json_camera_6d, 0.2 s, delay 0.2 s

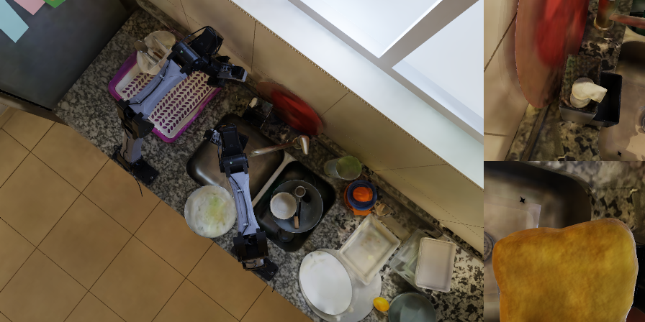R -23 -80 1196, 3 -38 92, 40 -84 -36, 50. L -22 -273 1110, 69 27 67, -33 94 -4, 0. Camera 1473, 0 -7 -100
{"right": {"position": [-0.023, -0.080, 1.196], "rotation": [-0.917, -0.379, -0.125, 0.398, -0.842, -0.363], "gripper": 0.050}, "left": {"position": [-0.022, -0.273, 1.110], "rotation": [0.645, 0.190, -0.740, -0.327, 0.944, -0.044], "gripper": 0.000}}

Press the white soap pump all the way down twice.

{"right": {"position": [0.011, -0.136, 1.191], "rotation": [-0.896, -0.420, -0.146, 0.437, -0.775, -0.456], "gripper": 0.010}, "left": {"position": [-0.019, -0.260, 1.112], "rotation": [0.629, 0.187, -0.755, -0.377, 0.922, -0.086], "gripper": 0.000}}
